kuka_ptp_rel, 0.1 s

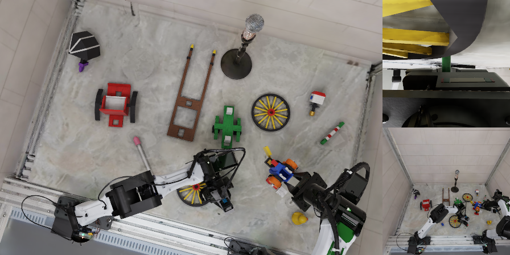R joints -21 82 67 -68 -30 101, 279 -320 163, 27 44 -86, 87 -50 2, 32. L joints -55 138 93 -32 63 75, 139 -162 29, -69 -58 -43, 65 -76 -1, 13. Camera 236 -15 1139, 13 3 -99, 24 -97 0

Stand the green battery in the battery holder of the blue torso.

R: GRIP(19.2)
L: PTP_REL {A1 0.10, A2 -1.23, A3 0.26, A4 -1.18, A5 -0.03, A6 -0.47}
L: GRIP(0.2)
